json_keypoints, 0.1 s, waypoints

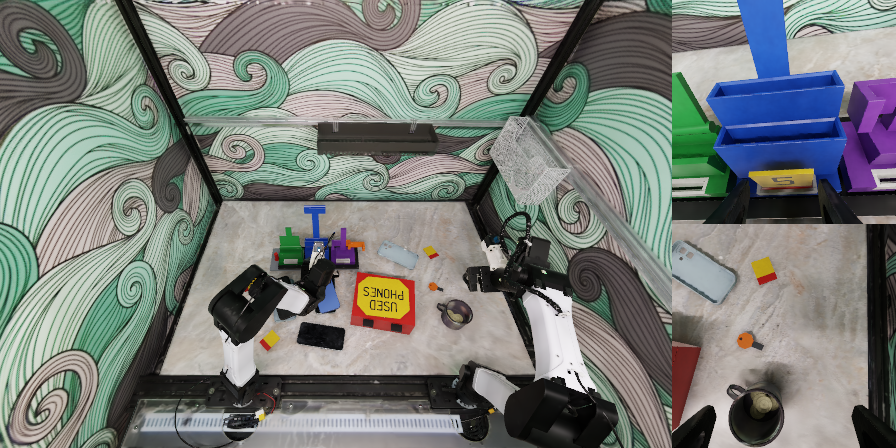R 266 -367 190, 52 2 -85, 6 -100 1, 93. L 397 123 62, 90 5 -44, 0 -99 -10, 50. Camera -120 60 894, 64 0 -77, 0 -100 1
{"right": {"points": [203.1, -369.4, 291.6, 262.7, -310.5, 188.8, 269.5, -423.3, 190.3]}, "left": {"points": [289.6, 117.1, 114.1, 397.5, 88.4, 58.1, 397.2, 157.7, 65.3]}}

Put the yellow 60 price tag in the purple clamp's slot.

{"right": {"points": [202.9, -369.4, 291.4, 262.4, -310.0, 188.9, 268.9, -422.8, 189.5]}, "left": {"points": [291.7, 115.4, 117.8, 400.9, 86.4, 64.8, 400.6, 154.8, 71.3]}}
